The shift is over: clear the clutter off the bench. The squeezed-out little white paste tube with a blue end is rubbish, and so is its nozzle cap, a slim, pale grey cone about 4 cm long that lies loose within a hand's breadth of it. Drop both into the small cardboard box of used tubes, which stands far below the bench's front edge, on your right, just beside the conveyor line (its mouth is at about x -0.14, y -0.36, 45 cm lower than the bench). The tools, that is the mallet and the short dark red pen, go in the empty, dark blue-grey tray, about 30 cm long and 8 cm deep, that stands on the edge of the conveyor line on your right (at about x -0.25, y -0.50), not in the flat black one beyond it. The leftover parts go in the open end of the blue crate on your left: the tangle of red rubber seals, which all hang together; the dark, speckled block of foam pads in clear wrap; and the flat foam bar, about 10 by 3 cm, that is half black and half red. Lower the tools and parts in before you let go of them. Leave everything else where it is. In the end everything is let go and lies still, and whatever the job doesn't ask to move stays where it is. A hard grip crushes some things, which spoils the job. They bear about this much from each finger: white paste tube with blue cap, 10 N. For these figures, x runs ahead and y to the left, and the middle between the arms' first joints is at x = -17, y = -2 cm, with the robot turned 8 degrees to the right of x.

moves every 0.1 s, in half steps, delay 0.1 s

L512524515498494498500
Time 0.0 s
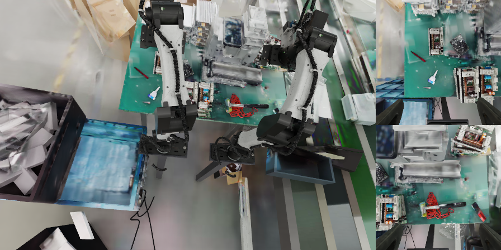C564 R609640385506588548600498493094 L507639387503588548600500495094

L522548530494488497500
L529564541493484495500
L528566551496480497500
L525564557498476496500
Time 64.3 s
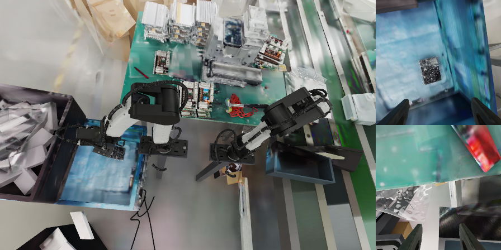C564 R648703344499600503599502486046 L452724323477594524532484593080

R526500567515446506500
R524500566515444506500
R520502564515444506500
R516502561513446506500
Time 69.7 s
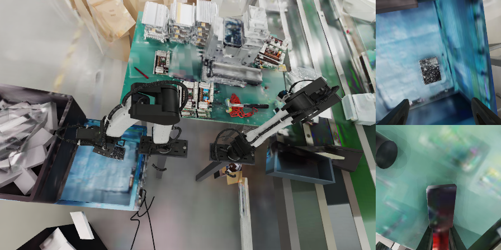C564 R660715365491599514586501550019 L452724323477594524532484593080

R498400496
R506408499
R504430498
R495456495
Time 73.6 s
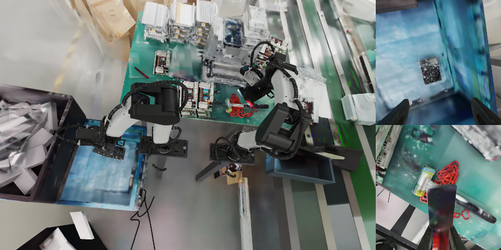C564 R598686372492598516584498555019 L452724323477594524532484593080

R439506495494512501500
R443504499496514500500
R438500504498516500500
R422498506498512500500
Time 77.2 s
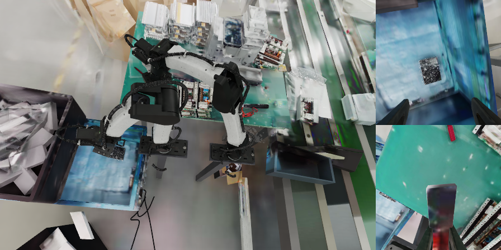C564 R499693378493599511585500552019 L452724323477594524532484593080

R452582520506504501500
R460576519506504503500
R468564518509504505500
R476566517506504503500
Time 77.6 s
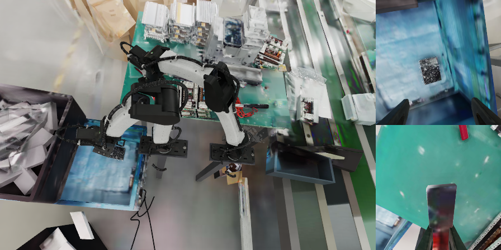C564 R495701379492599512585500552019 L452724323477594524532484593080

R483574512
R489576509
R491566507
R493562505
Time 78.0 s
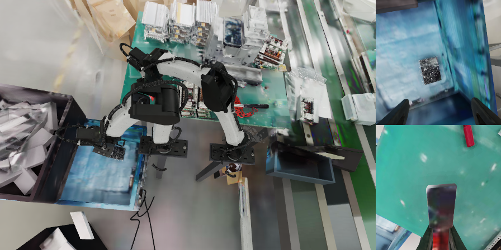C564 R493705379492599512586501552019 L452724323477594524532484593080

R493560507
R495564505
R495566505
R497562504
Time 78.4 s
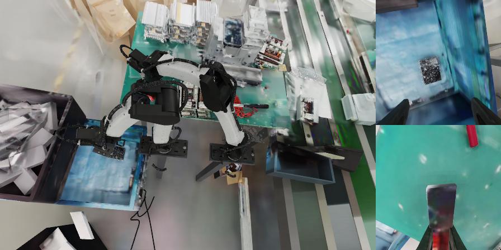C564 R493707380491599513586501552019 L452724323477594524532484593080

R497556504
R496550502
R496548502501504496524
R498548502501504496524
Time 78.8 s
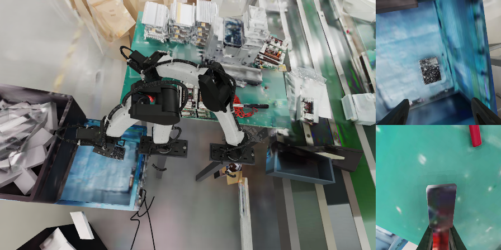C564 R493709380491599513586501551028 L452724323477594524532484593080

R500542502501502496514
R500526502
R497506504
R495496505
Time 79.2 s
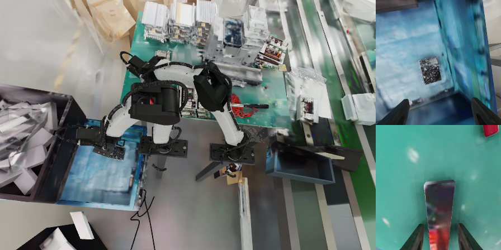C564 R493715380493599513586499551042 L452724323477594524532484593080

R498496502
hold
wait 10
R498496500
R492454517502496504488
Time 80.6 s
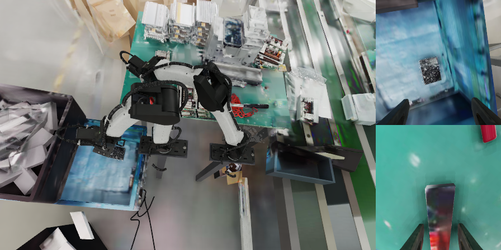C564 R493715380493599514586499550042 L452724323477594524532484593080

R484410532505492505488
R473410560509484511494
R473436574512476513500
R491484576509474507500
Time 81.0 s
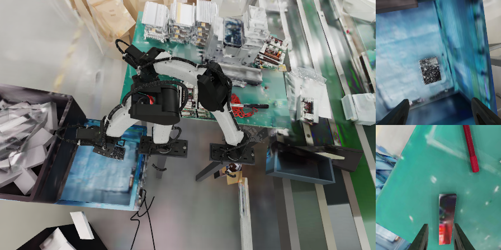C564 R485700387483596521583503556031 L452724323477594524532484593080

R494510579509472505500
R480516579509470509500
R467506575512468513500
R465498559510474515500
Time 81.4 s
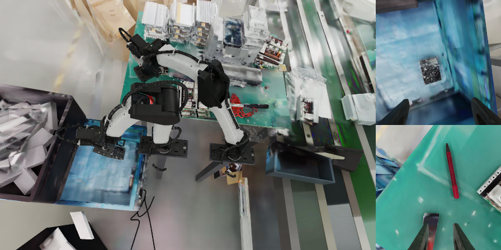C564 R486702399481595523576499564031 L452724323477594524532484593080

R466492551510476515500
R467494546510480515500
R468498548510482515500
R473500546508484513500
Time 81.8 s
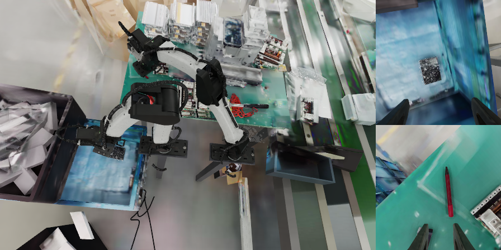C564 R482701405475593526570499571031 L452724323477594524532484593080

R477500541508486513500
R476498537506488513500
R478496535506488513500
R476498535506490513500
